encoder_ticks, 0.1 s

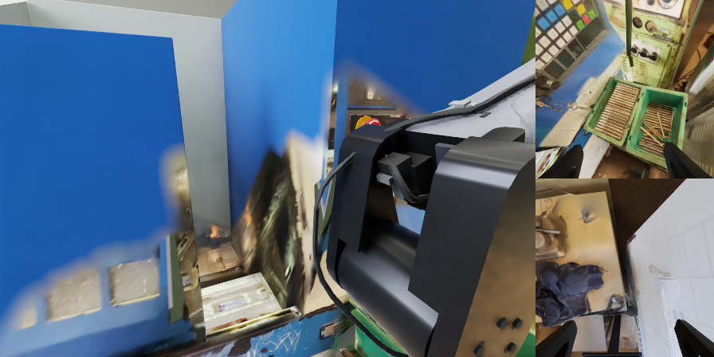R joints -13 76 99 -85 -5 -11, 271 -353 327, 48 -1 -88, 0 -100 1, 92. L joints 8 51 75 -68 -29 -12, 200 426 335, 54 58 -61, 61 -77 -19, 76. Camera -262 179 450, 23 93 -28, 97 -24 0
1905,2909,3180,1083,1996,1919,92,2142,2627,2899,1273,1719,1908,76

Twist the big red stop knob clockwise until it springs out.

1905,2909,3180,1083,1996,1919,92,2146,2566,2822,1387,1506,1818,76
